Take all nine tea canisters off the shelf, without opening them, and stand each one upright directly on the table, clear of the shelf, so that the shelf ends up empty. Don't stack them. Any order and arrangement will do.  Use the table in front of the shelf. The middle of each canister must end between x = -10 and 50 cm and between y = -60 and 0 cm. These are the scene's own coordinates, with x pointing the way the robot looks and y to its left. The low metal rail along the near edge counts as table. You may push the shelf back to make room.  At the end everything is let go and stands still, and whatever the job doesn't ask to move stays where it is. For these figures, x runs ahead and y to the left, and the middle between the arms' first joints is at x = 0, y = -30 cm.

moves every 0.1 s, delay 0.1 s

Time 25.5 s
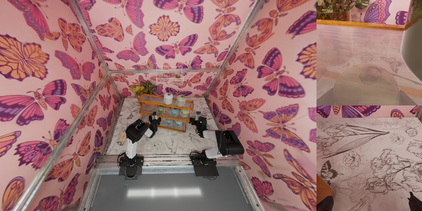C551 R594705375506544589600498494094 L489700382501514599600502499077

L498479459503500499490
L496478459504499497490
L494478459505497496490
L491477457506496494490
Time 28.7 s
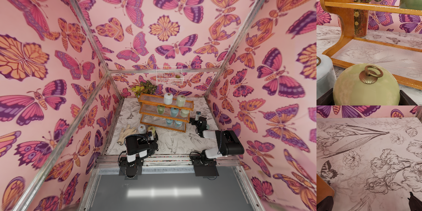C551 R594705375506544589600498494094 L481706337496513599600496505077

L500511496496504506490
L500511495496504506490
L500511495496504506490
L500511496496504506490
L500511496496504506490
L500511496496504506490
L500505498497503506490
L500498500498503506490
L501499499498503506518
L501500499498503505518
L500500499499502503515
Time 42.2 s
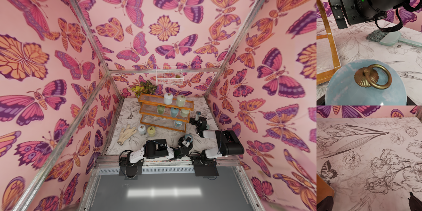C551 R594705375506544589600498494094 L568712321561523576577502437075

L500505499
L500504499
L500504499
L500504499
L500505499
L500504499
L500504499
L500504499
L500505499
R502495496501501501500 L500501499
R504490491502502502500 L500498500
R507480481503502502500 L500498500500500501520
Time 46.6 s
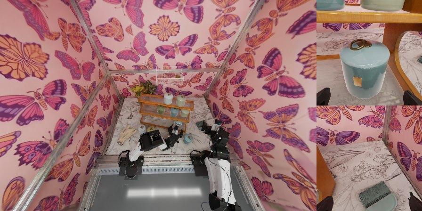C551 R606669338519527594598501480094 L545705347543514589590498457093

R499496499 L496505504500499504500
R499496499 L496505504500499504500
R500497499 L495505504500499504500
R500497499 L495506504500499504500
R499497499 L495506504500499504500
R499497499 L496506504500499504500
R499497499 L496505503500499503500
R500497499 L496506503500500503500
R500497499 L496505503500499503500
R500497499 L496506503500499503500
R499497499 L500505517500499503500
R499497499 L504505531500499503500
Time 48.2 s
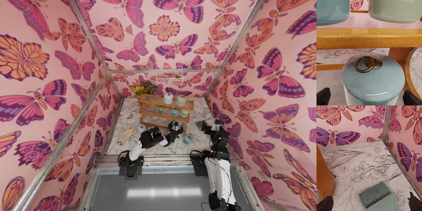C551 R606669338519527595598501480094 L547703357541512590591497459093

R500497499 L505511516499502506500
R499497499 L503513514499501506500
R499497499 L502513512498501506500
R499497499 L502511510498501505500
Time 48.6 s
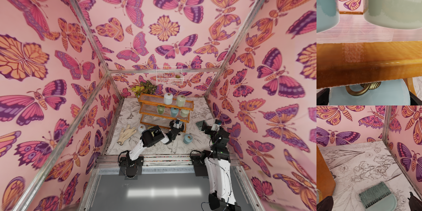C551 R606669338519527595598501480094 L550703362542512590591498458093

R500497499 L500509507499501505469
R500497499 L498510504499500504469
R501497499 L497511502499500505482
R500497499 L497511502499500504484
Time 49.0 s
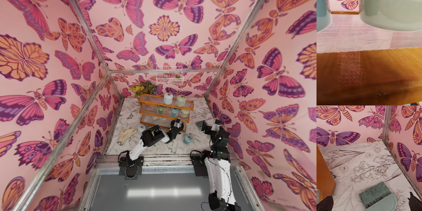C551 R606669338519526595598501480094 L551703364543512590590498457079

R500498499 L497511502498500504484
R500498500 L497511502498500504484
R500498500 L496503501500500504490
R500498500 L496495501501499503490
L496495501501499503490
L496496501501500503490
L496496501501500503490
L496496501501500503490
L496496500501500503490
L496496501501500503490
L496496501
L496496501
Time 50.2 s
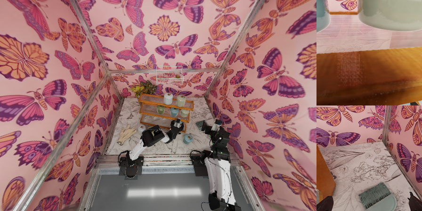C551 R606668338519526595598500480094 L551703364543512589590499457079

L496496501
L496496501
L495497501
L495497501
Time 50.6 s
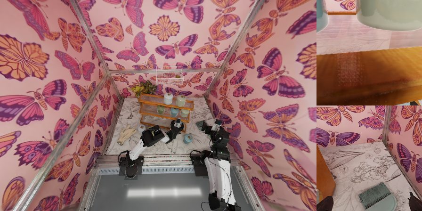C551 R606668338519526595598500480094 L551703363543513589590501456079

L496497501
L497497501
L497497501
L498497501
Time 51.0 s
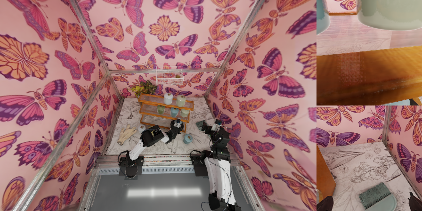C551 R606668338519526595598500480094 L550703363543513589590502456079

L499497501
L499497502
L499497502
L499497501
L499497501
L500497501
L499497502
L499484500501499498490
L498471498502499498490
L495472490502499497490
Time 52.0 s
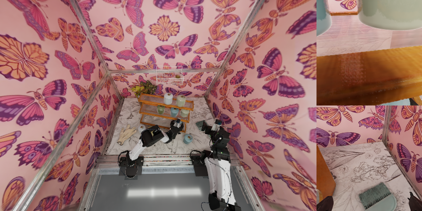C551 R606668338519526595598500480094 L550703363543515589590504456079

L494473484503499495490
L494477471503500493490
L494481461503501493490
L496479456503502492490
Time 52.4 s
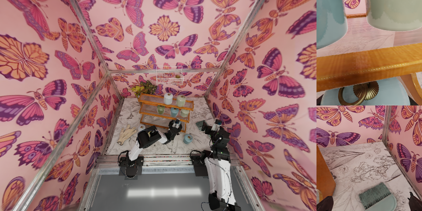C551 R606668338519526595598500480094 L545701358542518589590508457079

L497474457504501489490
L496475458504501488490
L494478458503501488490
L496478472503499488490
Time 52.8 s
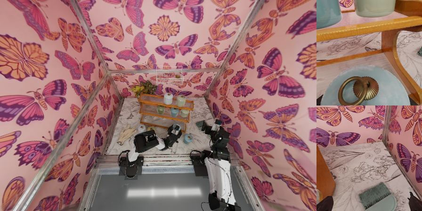C551 R606668338519526595598500480094 L542701343545519587587511452079

L496484475502499487490
L496492475501499487490
L493500472500499488490
L497496478500499488490
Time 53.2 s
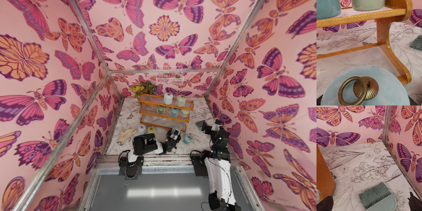C551 R606668338519526595598500480094 L539703334547519586586512451079

L501498485499499487490
L501501491499498488490
L500506493498497489490
L500510493498498491490
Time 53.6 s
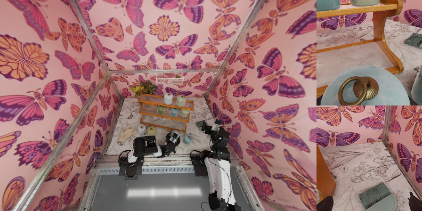C551 R606668338519526595598500480094 L538704329548518586586509450079

L502508493498499492490
L503505494499499492490
L504504496499498491490
L504505496499498492490
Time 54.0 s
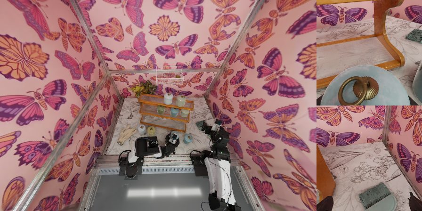C551 R606668338519526595598500480094 L537708328548519586586508450079

L504507496499499493490
L504509496499499494490
L504510496499500495490
L504510496499500496490
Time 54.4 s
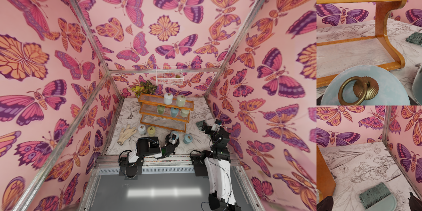C551 R606668338519526595598500480094 L537708328547517586587505451079

L504510495498500497490
L504510495
L504509495
L504509495
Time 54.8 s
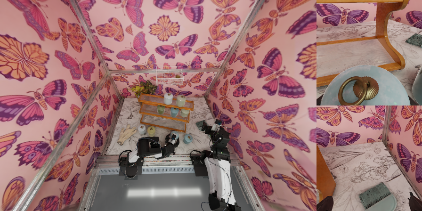C551 R606668338519526595598500480094 L537708328547516587588503452079

L504509495
L504509495
L504509495
L505509495
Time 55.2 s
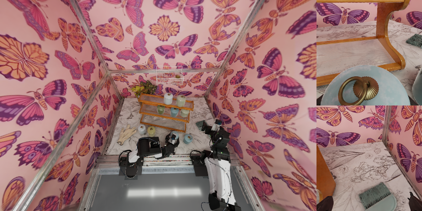C551 R606668338519526595598500480094 L537708328547516587588502453079

L505508496
L504508497499503502490
L503508497499503503490
L504508497499503503490
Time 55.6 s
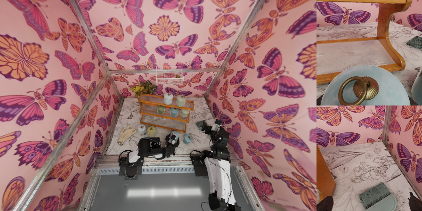C551 R606668338519526595598500480094 L537708328546515588589500454079

L503508497499503503490
L503508497499503503490
L504508497499503503490
L504508497499503503490
L503508497499503503490
L504508497499503503490
L504508497499503503490
L502503498500502502490
L500498500
L500498499500502502516
L500499499500502502516
L500499499500502502514
hold
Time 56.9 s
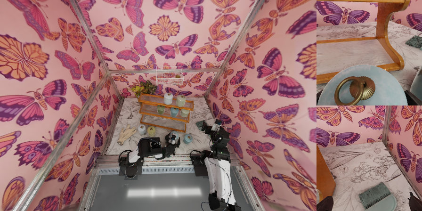C551 R606668338519526595598500480094 L537709328547515587588500453093

hold
hold
L497496496
L495493492
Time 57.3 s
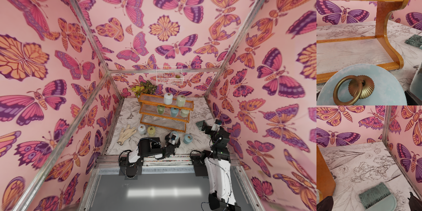C551 R606668338519526595598500480094 L537709327547516587588501452093

L488484482500503501500
L481477474499504501500
L472467483498502501500
L467461498497499501500
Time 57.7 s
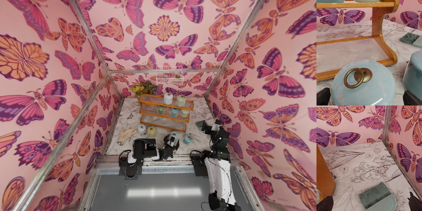C551 R606668338519526595598500480094 L534704321552517584585502447093

L463465519496496502500
L460473533495494505500
L464487537494494508500
L470495533494495510500
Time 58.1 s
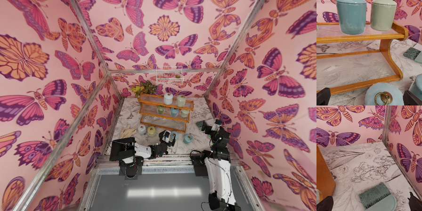C551 R606668338519526595598500480094 L522686327549516586587497451093

L477499528494497509500
L481497530494497507500
L484489534495496505500
L487484535496495503500
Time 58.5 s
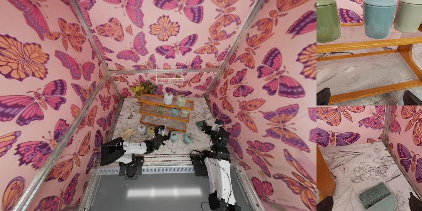C551 R606668338519526595598500480094 L513685337541524588591500457093

L489483536497494502500
L489485537498493502500
L489487538498493501500
L494492527498495501500
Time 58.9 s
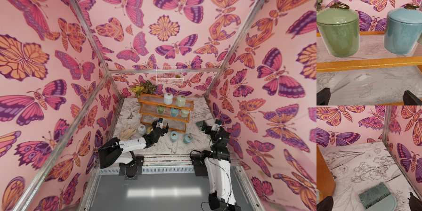C551 R606668338519526595598500480094 L508679349533526591594500466093

L496495523498496502500
L496495521499497502500
L494493524499495501500
L494492522500495500500
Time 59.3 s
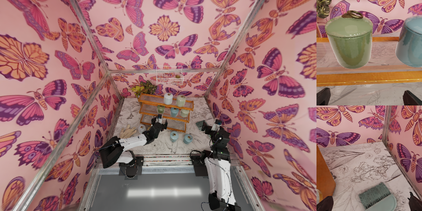C551 R606668338519526595598500480094 L505678356528528592596501470093

L496492518500497500500
L497494516500497500500
L499495512
L500495511
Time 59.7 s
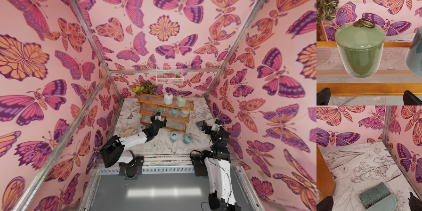C551 R606668338519526595598500480094 L503676360525529593597500474093

L499495511500498500500
L497494513
L497493514501497500500
L498494513
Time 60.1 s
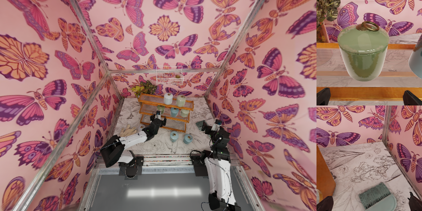C551 R606668338519526595598500480094 L502675362524529593597500475093

L500495510
L501496508
L501496507
L501496507
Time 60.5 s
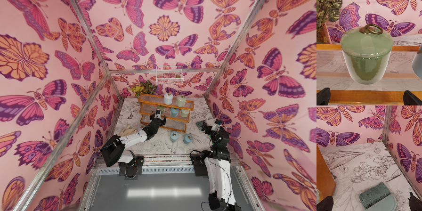C551 R606668338519526595598500480094 L501675363523529593597501476093

L501496507
L501496507
L501496507
L501496505
L501497503
L500497502
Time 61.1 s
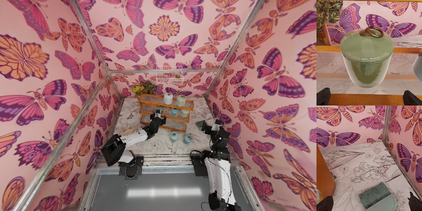C551 R606668338519526595598500480094 L502675365522529593597501477093

L500498501
L500498501
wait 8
L502498515
L504497528
L504497525
L507498523
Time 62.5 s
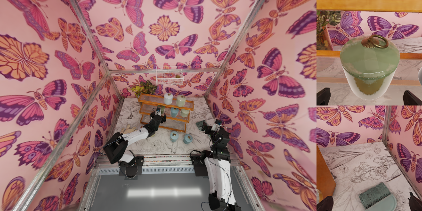C551 R606668338519526595598500480094 L502674371520529594598501479093

L509497520
L509497523
L506498516
L506498512
